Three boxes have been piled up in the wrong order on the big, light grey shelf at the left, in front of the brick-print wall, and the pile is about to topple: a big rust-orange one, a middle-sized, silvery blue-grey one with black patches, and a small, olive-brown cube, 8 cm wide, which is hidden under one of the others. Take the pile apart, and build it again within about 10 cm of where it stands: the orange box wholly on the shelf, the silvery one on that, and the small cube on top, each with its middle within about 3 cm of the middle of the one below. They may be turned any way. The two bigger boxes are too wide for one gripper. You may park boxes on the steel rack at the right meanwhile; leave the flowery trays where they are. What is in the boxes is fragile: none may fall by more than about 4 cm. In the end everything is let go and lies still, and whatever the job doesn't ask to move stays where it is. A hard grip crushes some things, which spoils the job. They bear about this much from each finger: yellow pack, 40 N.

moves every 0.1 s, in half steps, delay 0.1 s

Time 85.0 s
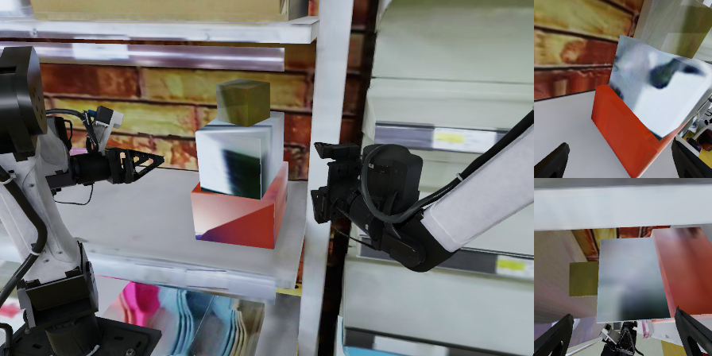C527 R522570394465503594499600497091 L440575418581509558558474423091

R496516500 L490490514
R496514500 L491490516
R496514501 L491490516
R496514501 L491490516
R496514501 L490490514
R498514501 L490490514
R498514501 L492492514
R498510501 L492494514
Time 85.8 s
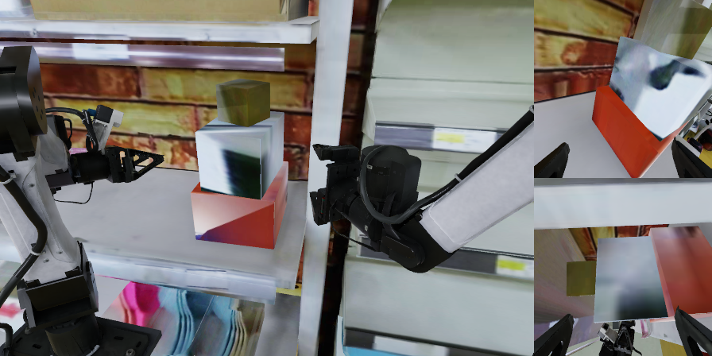C527 R522571394465504594499600496091 L440574418581509558558474423091

R498510501 L492494512
R498510501 L492494512
R498510501 L492494512
R498508501 L492494512
R498508501 L492494514
R498506501 L493496511
R498508501 L495502508
R498506501 L496504506
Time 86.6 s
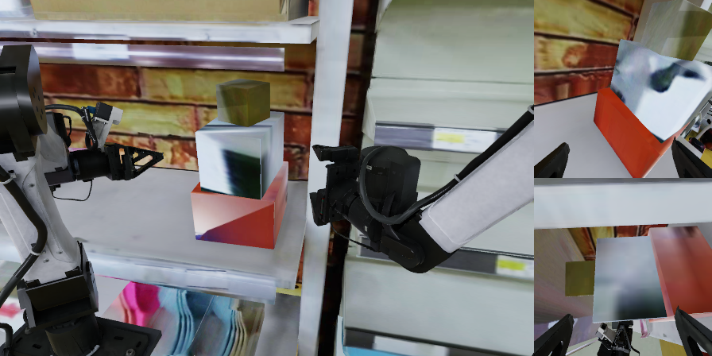C527 R522571394465504593500600496091 L440573419581508558559476423091

R498506501 L496504506
R498508501 L494504507
R498506501 L494504507
R498508501 L496504506
R498506501 L496504506
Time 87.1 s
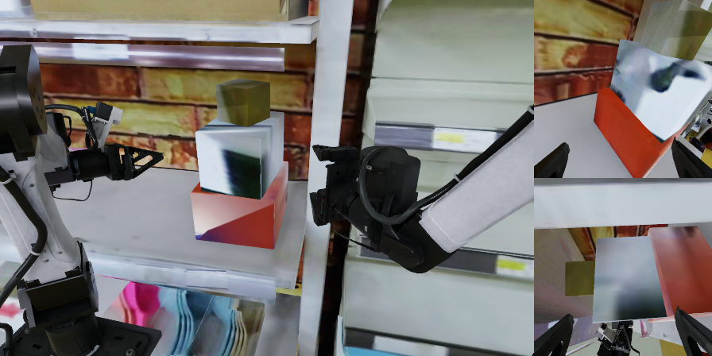C527 R522571394465504593500600496091 L440573419581508558559476422091

R498508501 L494504507
R498506501 L494504507
R498506501 L496502506
R498506501 L496504506
R498506501 L494504507
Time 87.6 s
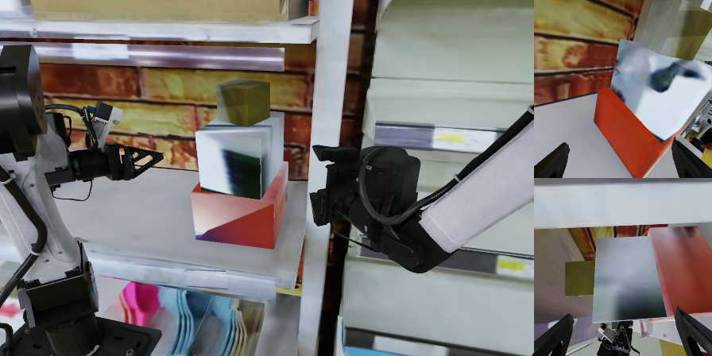C527 R522571394465504593500600496091 L440573419581508558559476422091

R498506501 L494504507
done
